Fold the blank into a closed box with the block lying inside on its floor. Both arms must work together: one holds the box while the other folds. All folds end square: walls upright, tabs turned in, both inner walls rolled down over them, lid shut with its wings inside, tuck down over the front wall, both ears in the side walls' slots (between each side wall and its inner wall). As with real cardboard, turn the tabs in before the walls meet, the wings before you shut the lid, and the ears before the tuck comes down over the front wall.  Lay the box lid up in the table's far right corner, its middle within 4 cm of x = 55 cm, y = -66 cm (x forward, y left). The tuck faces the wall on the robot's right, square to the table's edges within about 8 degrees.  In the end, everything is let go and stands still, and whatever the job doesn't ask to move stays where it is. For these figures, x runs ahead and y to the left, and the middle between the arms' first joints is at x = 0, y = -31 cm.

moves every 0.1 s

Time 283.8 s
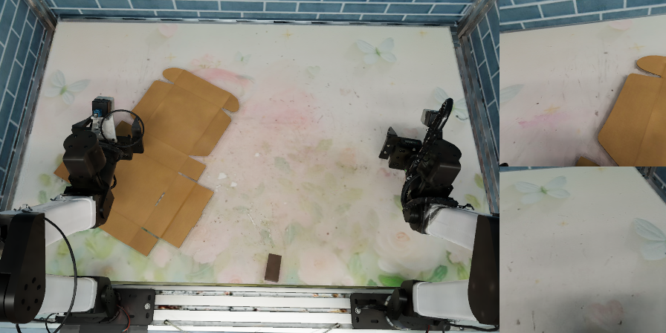C569 R595693349517544588598498482092 L425688354495537593599510501093

L508505488496500500500
L517510477492501500500
L516509478493501500500
L515507475492499500494
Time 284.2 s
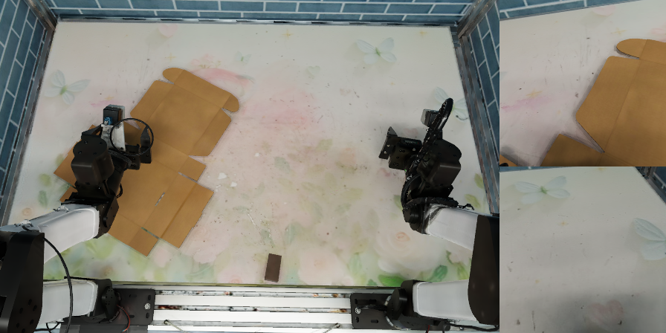C569 R595693349517544588598498482092 L431690349499542591599511496093

L515509471489498500494
L518511464487498500500
L513509472490498500500
L511512470487496500500
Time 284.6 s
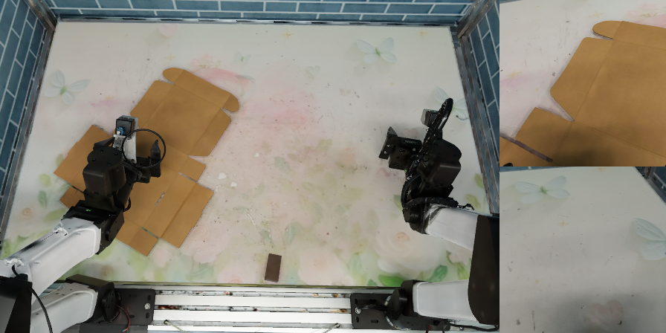C569 R595693349517544588598498482092 L438691340501550587599510493088

L513513466485496501500
L517509462485497501500
L519503462485497501493
L518500464483495501493
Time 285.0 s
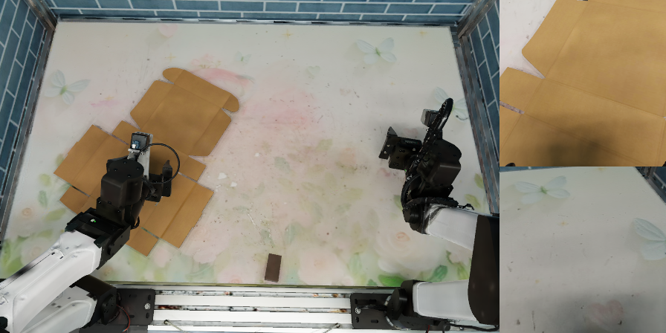C569 R595693349517544588598498482092 L447693329503561579599510489083

L517496467484495501500
L518494468484494502500
L518496467484494502500
L518495469485494503500
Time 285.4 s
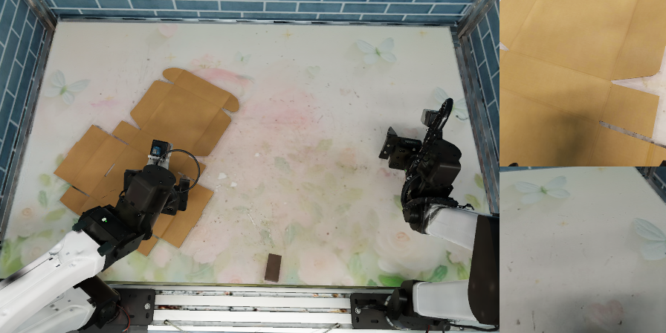C569 R595693349517544588598498482092 L457690320505572569599508485081

L518496470485494503494
L519497470485494503494
L521497471485494503500
L522497471486494503500
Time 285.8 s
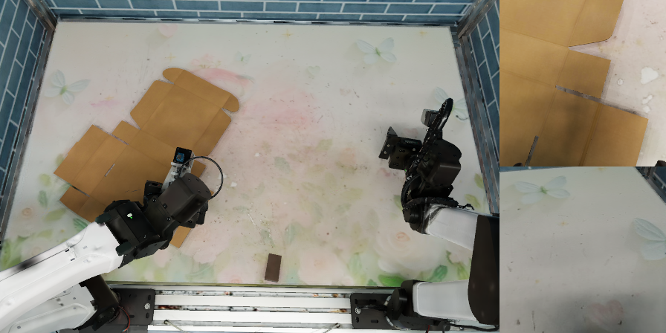C569 R595693349517544588598498482092 L468690310504582557598507483076

L523498471486494503500
L524498471486495503500
L525499470486495502493
L526500469485496502493
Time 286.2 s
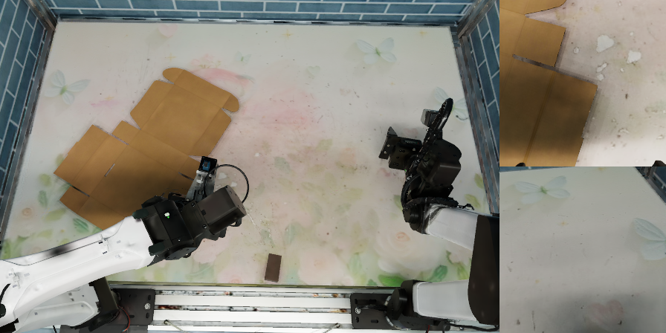C569 R595693349517544588598498482092 L479689302502589546598507483071

L526502468485496502500
L527503468485496502500
L527503467485497502500
L527503466485497502500
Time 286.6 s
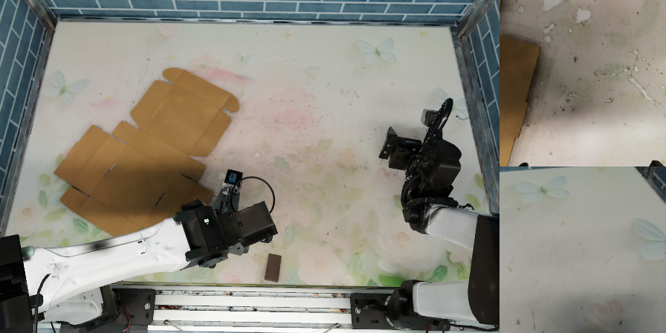C569 R595693349517544588598498482092 L490691292502594533598505482070

L515501476489497502500
L515502476489497502493
L518502475488498503493
L526503472486499503500
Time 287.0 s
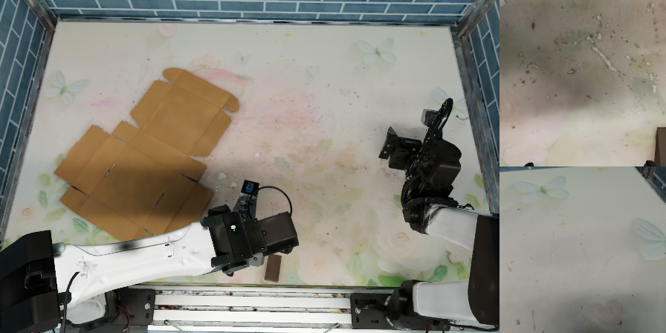C569 R595693349517544588598498482092 L498692285502597523598503482063

L528504467485499503500
L522503467486499503500
L516502469487499503500
L512501474489499504500
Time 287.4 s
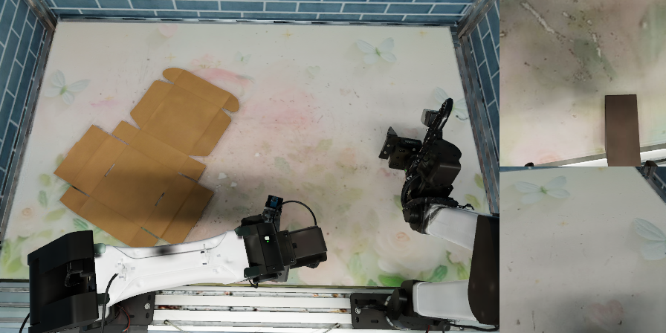C569 R595693349517544588598498482092 L508694277503599512598500480063

L506500481492498504500
L505500487493498504495
L504500491494498504495
L505500494494499504500
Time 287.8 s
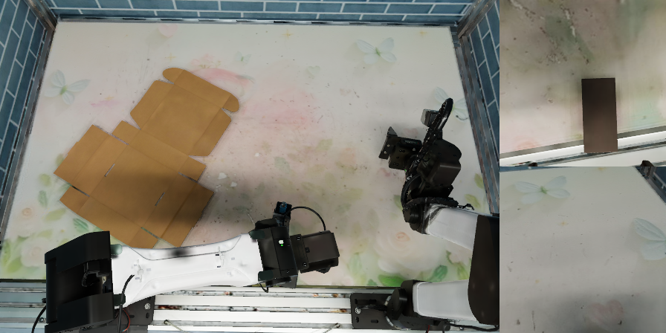C569 R595693349517544588598498482092 L512694273503600505598498480059

L504501495495499504500
L502501495495500504500
L501501495495500504500
L502500495495500504500
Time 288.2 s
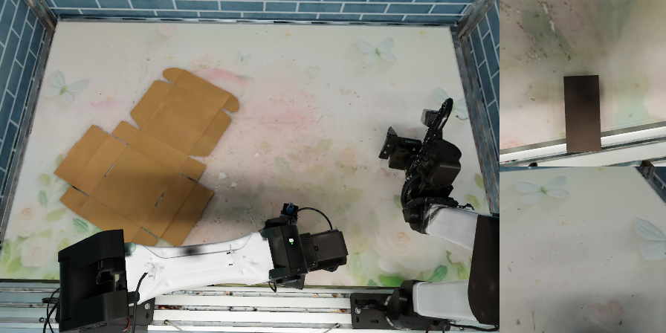C569 R595693349517544588598498482092 L516695271502600501598498480059

L502500495496500504500
L499500496497500504500
L495499496498500504500
L493499497498500504500
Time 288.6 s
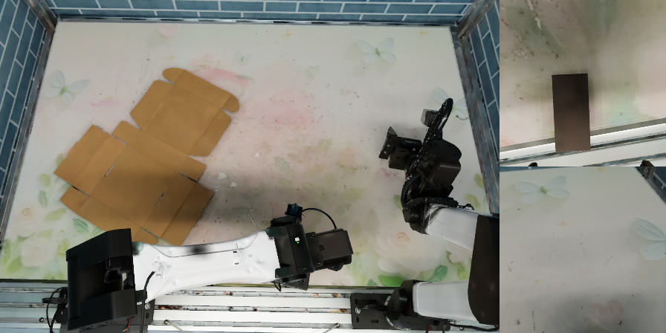C569 R595693349517544588598498482092 L517695271503600499598497480059

L493499498499500504500
L493499498499500504500
L494499498499500504500
L495499499499500504500
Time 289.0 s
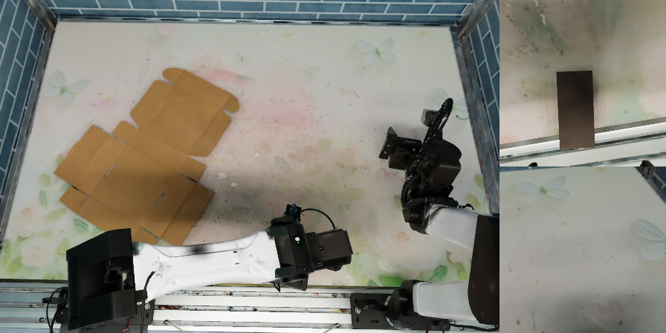C569 R595693349517544588598498482092 L516695271501600498598499480059

L496499499
L497500499
L498501499
hold
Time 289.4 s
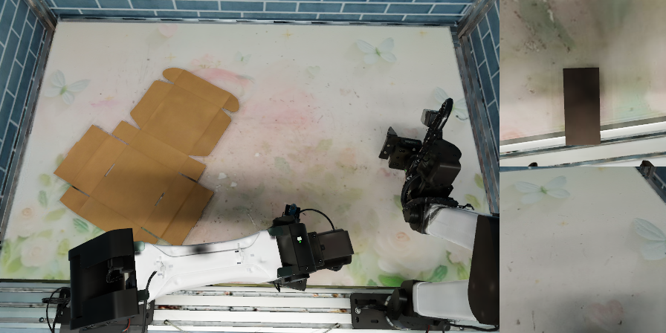C569 R595693349517544588598498482092 L515695270498600498598501480059

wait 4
L503508502
L505516503
L506524503500500499492
L504529502500500499492
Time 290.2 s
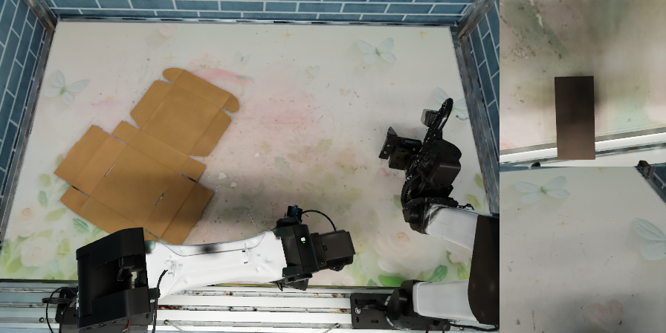C569 R595693349517544588598498482092 L517699271498600497598501480054

L501530502500500499492
L500529503
L499521502501499499487
L497512502501499499489
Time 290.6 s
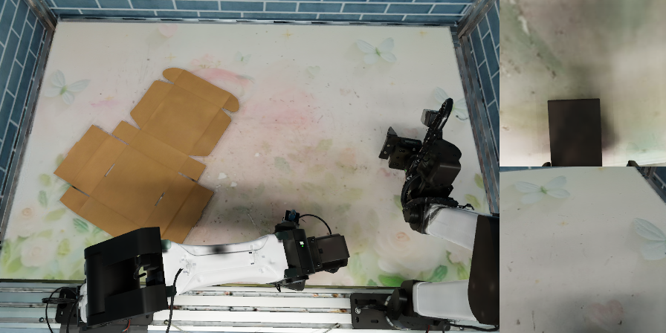C569 R595693349517544588598498482092 L516706270498600497598502480041

L497506502501499499482
L496504502501499499488
R489504502497499504500 L496502502501499499482
R478508504494498509500 L495502501501499499486
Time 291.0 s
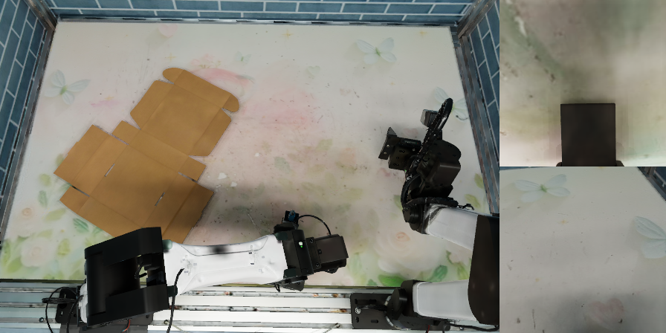C569 R594694349516546587598499482092 L516707270498600497598501480028

R466510507491497514500 L491492501500499500487
R458507511490498517500 L488481500500499500488
R466506510491499515500 L488478500
R469506508490500515500 L487465499501503499490
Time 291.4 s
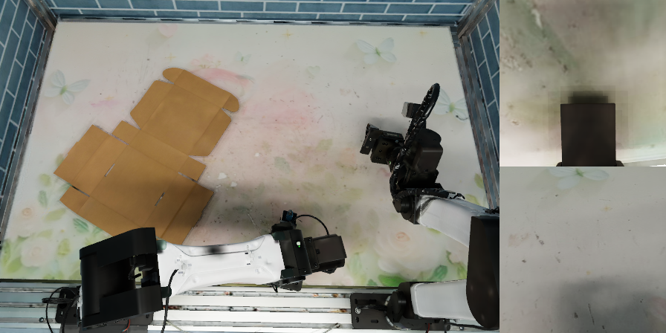C569 R582695352506554584598511487092 L514704270497600497598502480028

R470507507489500515500 L488455500501506498490
R466504509489499516500 L489449500501508498490
R460502511488498518500 L490450505501512498490
R456502510487498519500 L487455508500515500490
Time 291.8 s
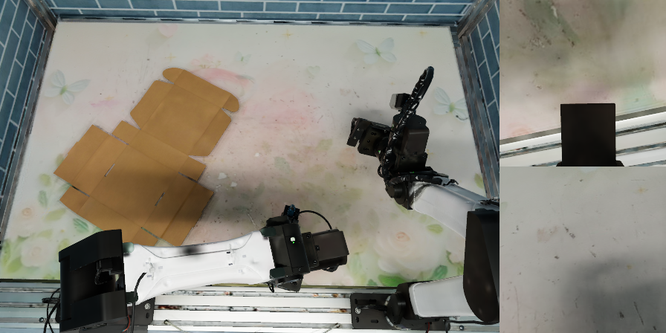C569 R574696355498560580597521486092 L514693270499600497597500475028

R462502507488498517500 L486467509500514501490
R460502505488498517500 L483476515500517501490
R459502504487498518500 L481482519500520500490
R463501504488498516500 L484485518501519499490
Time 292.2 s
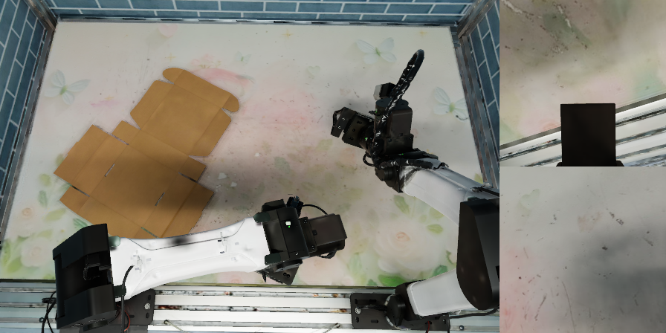C569 R561696359484567572592537485092 L510687274496600497591502460028

R460500503488497517500 L484486521501520498490
R457500501488497517500 L482488522501522497490
R461500501489497515500 L482490520501520498490
R457499499490497515485 L479492520501520498490
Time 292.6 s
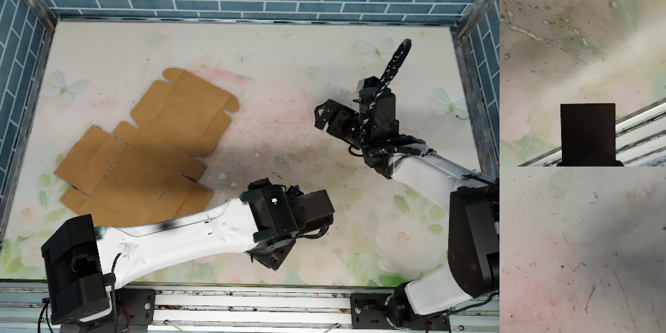C569 R550696360474570566587547484092 L507685280497600496584501446028

R456498498490498514485 L477494519501522499490
R456498499491498513491 L476495519502521499490
R453498497491498513487 L476494520502521498490
R453499494491499513487 L476494520502521498490
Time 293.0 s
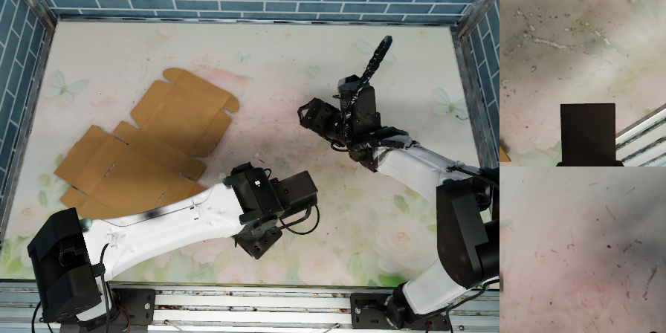C569 R538696360464571560581556482072 L501685285496600496574500433028

R455499493491499513493 L477494520502521498490
R453499491492499513487 L477495521502521498490
R453498491492499513487 L477495521502522498490
R453498491492499513493 L477495520502522498490
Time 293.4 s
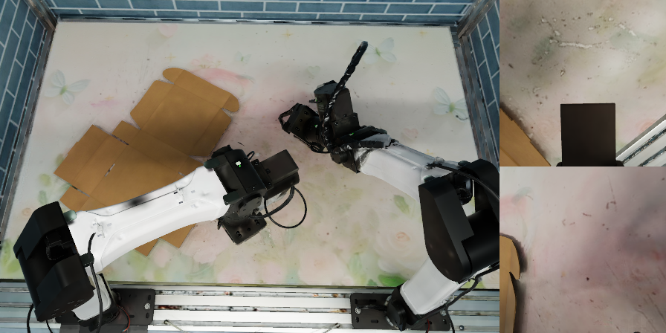C569 R525697357455572553575563479054 L495685292496600496561499421028

R451496492493499513488 L477495520503522498490
R450495493493499514488 L477495519503522498490
R450494493494499514493 L477495519503522498490
R450494493494499514487 L477495520503522498490
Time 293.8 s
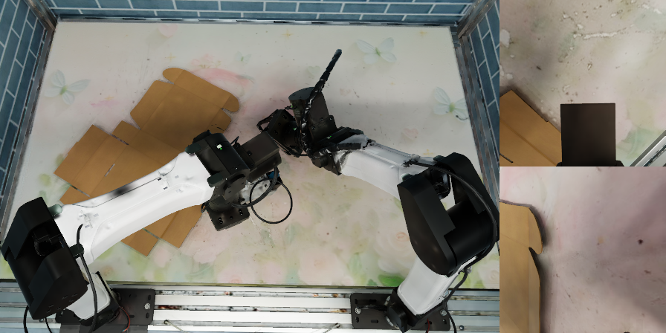C569 R509699352446570546567569474039 L488684298496600496544498410028

R450494492494499514487 L477495521503522498490
R451494493494499514493 L478496520502522498490
R464493496496499511500 L485496514502517498490
R468493498497499511492 L484496513502518498490
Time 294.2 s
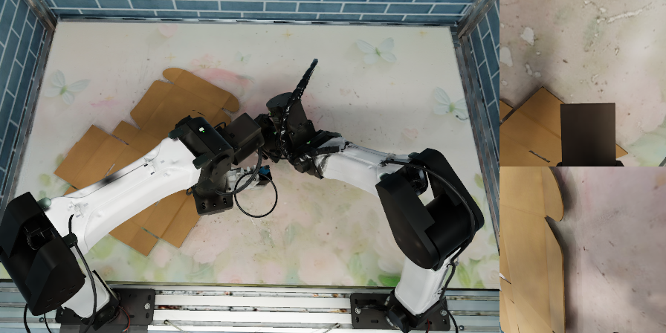C569 R497700349439568541561573471030 L483684304496600497530498405028

R471493499498500510492 L484496514502518498490
R470494500498499509495 L481496515502517498490
R472494499498499508500 L484496513503515498490
R480497500499499506500 L487496510503513498490
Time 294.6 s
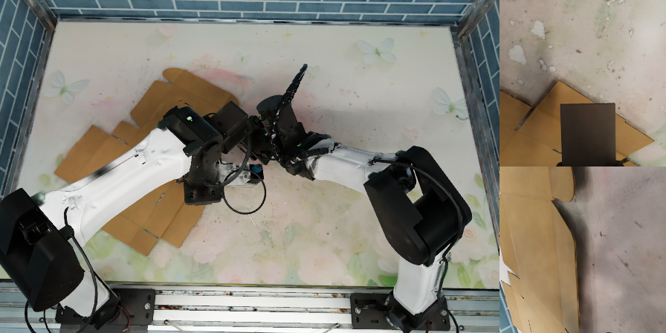C569 R491701348435565538556576468022 L478684308496600497515498401028

R488500501500499505500 L489496508503512498490
R492503502501499504500 L490495508502510498490
R494504501501499503500 L490495507502508498490
R495507500 L491495507503508498490
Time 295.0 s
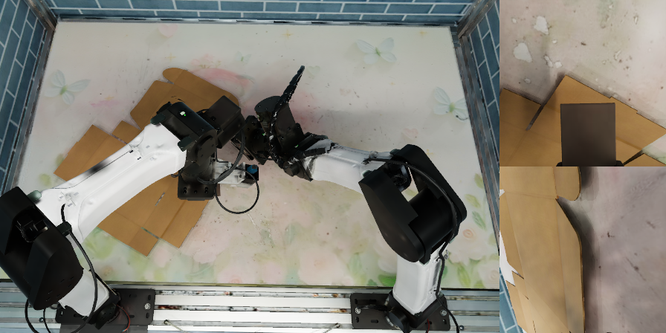C569 R489701349433563539554578468022 L476684311496600497507497400028

R497509498 L491495507503507498490
R498511497 L492495506503507498490
R498509497 L494495505503505498490
R497506498 L496495504503503498490
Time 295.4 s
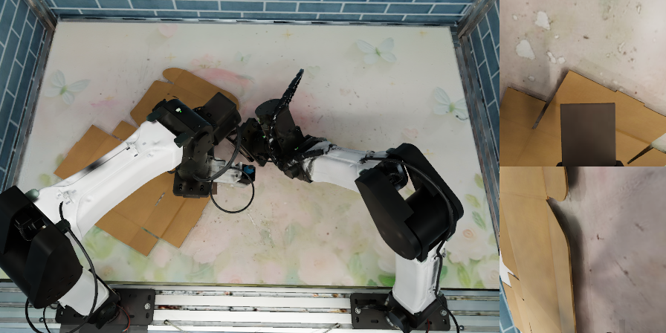C569 R489703348433563539554578468022 L475684312495600497501497400028

R497503499 L497495503503502498490
R497503499 L497495503503501498490
R497503498 L497495503503501498490
R497504498 L497496502
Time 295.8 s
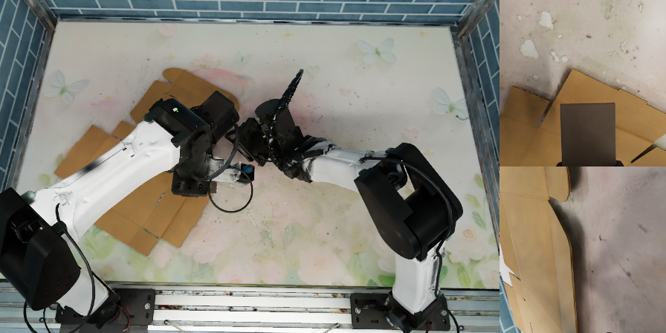C569 R489703349433562539554578468022 L474683312496600498500498400028

R498503498 L498498500
R498502498
R499501498
hold
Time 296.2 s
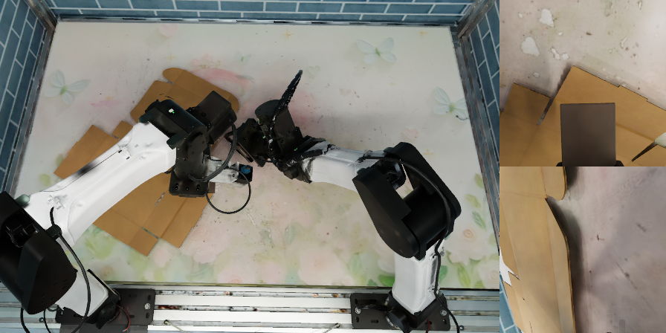C569 R489704348432562539554578468022 L474683312497600500500500400028

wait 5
R498502501
R495504501
R493506502
R492505503
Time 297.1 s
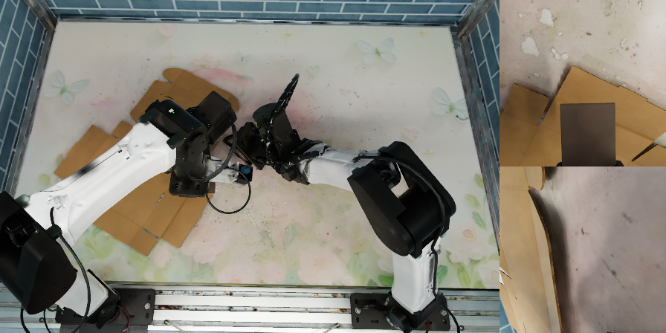C569 R488707347432563537554578468022 L474683312497600500500499400028

R491502506
R491504506
R489505507
R488505508
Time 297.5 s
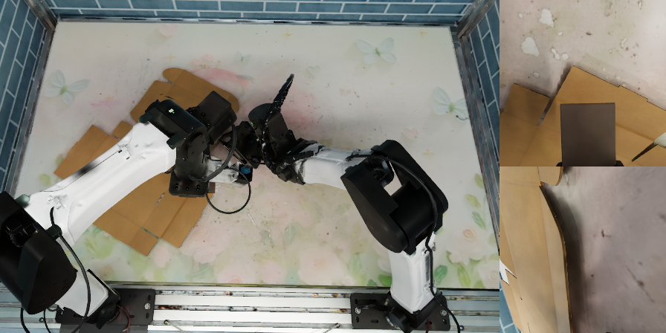C569 R485707348430561538553579470022 L474683312497600500500499400028

R487505509
R488505509499502498500
R490503509499502497491
R491502509498502496491
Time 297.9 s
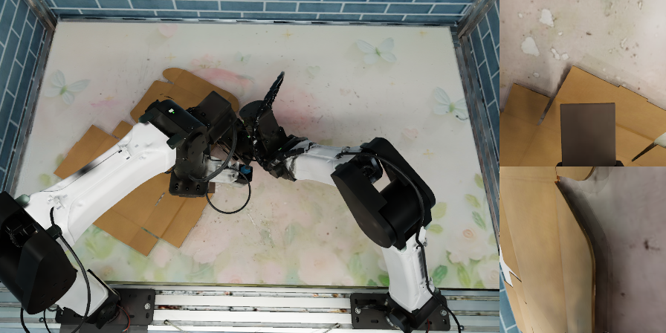C569 R479707350429560537552580471016 L474683312497600500500499400028

R490499510499502497491
R489495511499503497495
R493495509500503498495
R496495508500503498500
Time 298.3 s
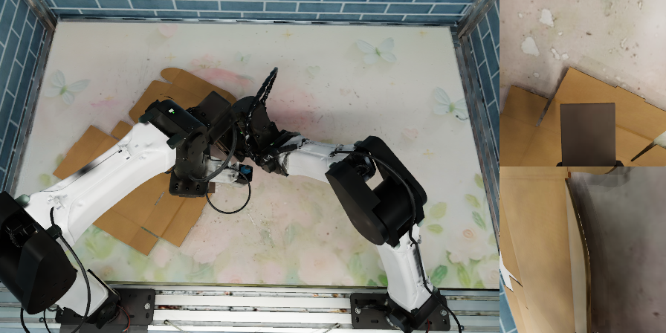C569 R476706352430561537553579470006 L474683312497600500500499400028

R500497506500502498493
R502500505500502498495
R506497504499502497500
R509490504499501497500
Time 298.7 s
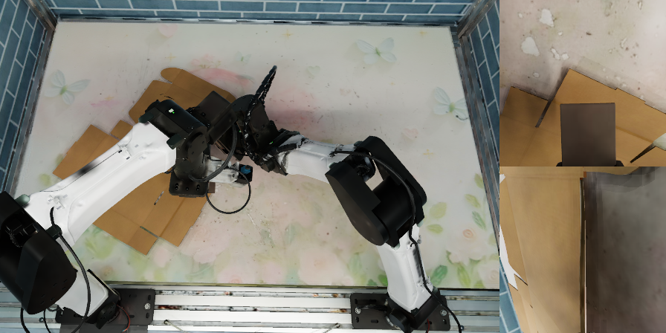C569 R475705353429560537552580470002 L474683312497600500500500400028

R512484505499501497500
R515478506499500497498
R519477507500497498498
R523476511500495499498
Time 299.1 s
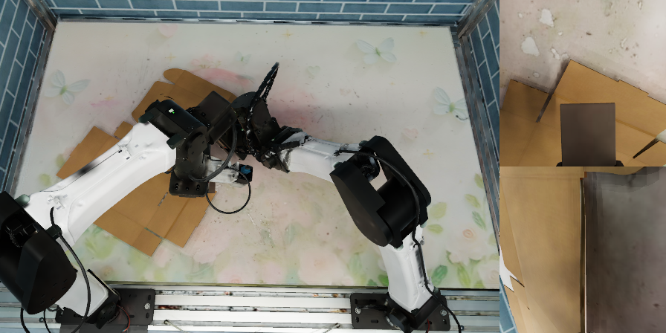C569 R478705352431563535556577469002 L474683312497600500500500400028

R526476515501493501498
R527476517502492501498
R527476517503491502498
R527477516503490502498
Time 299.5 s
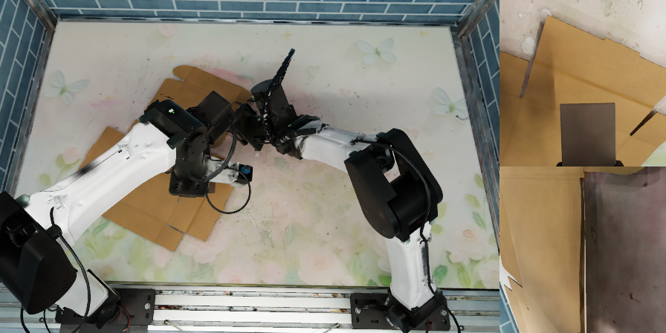C569 R487705357429564530558576471002 L474683312497600500500500400028

R527477515503489502498
R526477515503489502498
R525478515503488503498
R523479514504488503498
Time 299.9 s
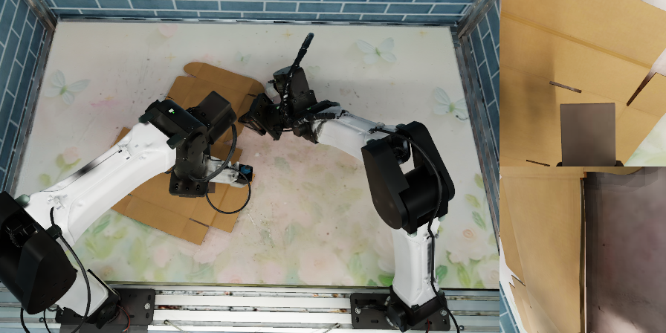C569 R496703362428565525559576475002 L474683312497600500500500400028

R523482513504487503498
R523487512503486503498
R523491511502486502498
R524493510501486502498
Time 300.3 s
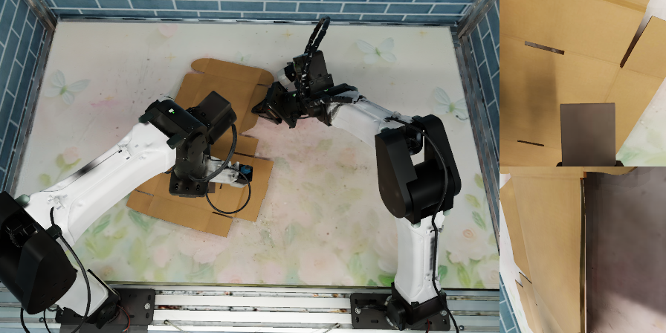C569 R504701367425564519561577481002 L474683312497600500500500400028

R525492508501486502498
R525490507501486503498
R525490507501487503498
R525491506501487503498
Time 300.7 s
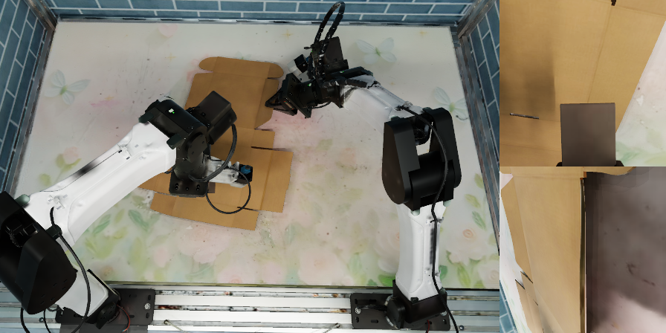C569 R512701371424564513562577486002 L474683312497600500500500400028

R525491505501487503498
R526491504500486503498
R524493504500487504498
R523495504499488504498
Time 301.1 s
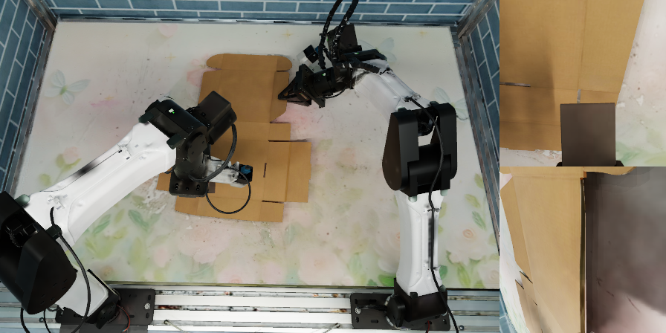C569 R521701377423564507564577494002 L474683312497600500500500400028

R515496498498490504498
R510499497498492504498
R506500496498494504498
R505500499498495504498
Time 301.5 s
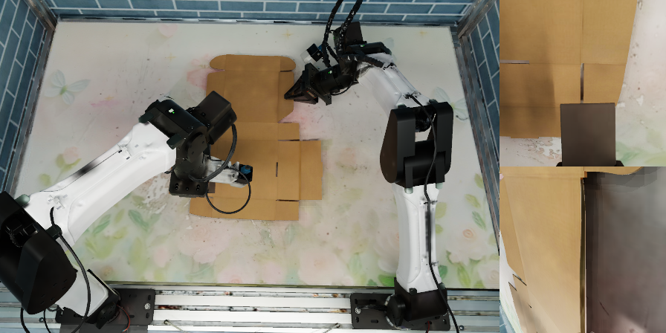C569 R524703378423564502564577497002 L474683312497600500500500400028

R504499500498496504498
R505498501499497504498
R505498501499498504498
R505500502499498503498
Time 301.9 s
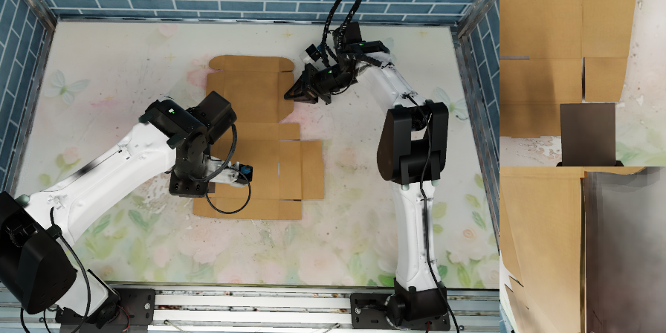C569 R524705379423563500563577498002 L474683312497600500500500400028

R505502503499498503498
R506503502499499502498
R506503501
R506503500
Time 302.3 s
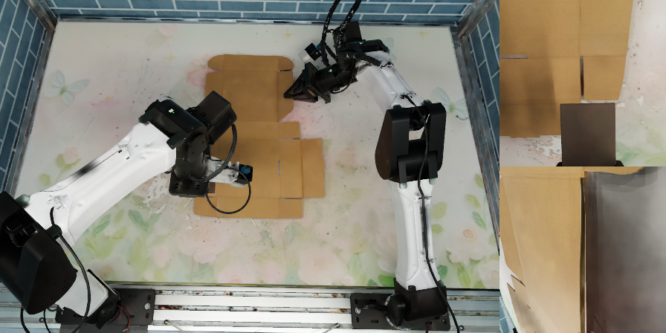C569 R524705380421562499562579499002 L474683312497600500500500400028

R507503500
R507503500
R507503500
R506503500
R506503499
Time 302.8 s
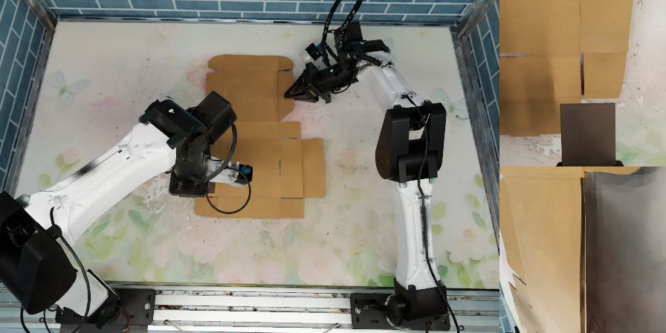C569 R524705380420560499560580499002 L474683312497600500500500400028

R505503499
R504502499
R502502499
R501502499
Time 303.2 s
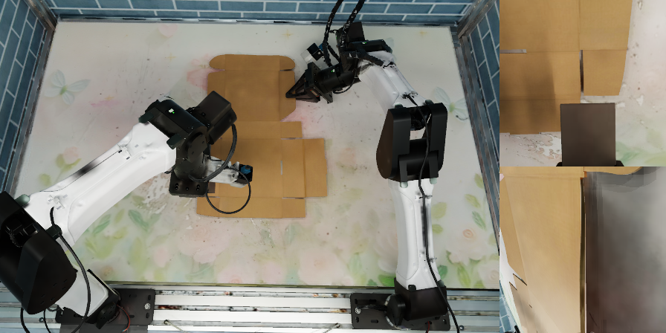C569 R525705380420560499560580499002 L474683312497600499500499400028

R501502500
R501502500
hold
L511507508
L522513515
L532519521
L539521525
L531513519
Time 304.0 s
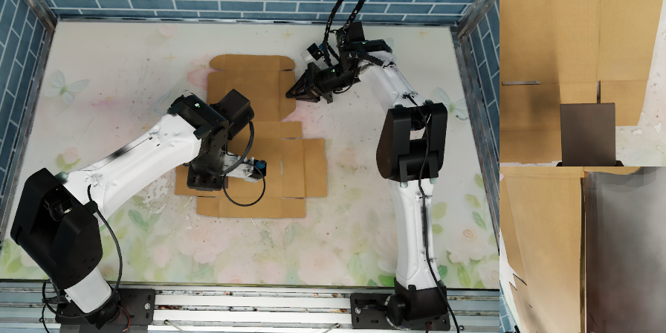C569 R525705380420560499560580499002 L481690317496600498499498400028

L531513519
L532514519
L527512517
L529516516
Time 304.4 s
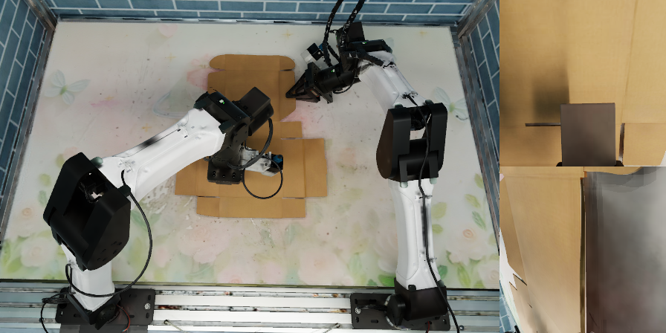C569 R525705380420560499560580499002 L489694322496600499499499400028

L531517517
L527512515
L528516514
L529517515500500499490
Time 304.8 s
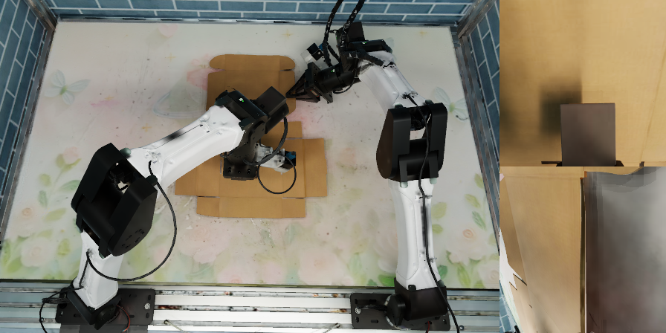C569 R525705380420560499560580499002 L497699327497600500499500400028

L525513513
L521514510
L517513506
L516512506
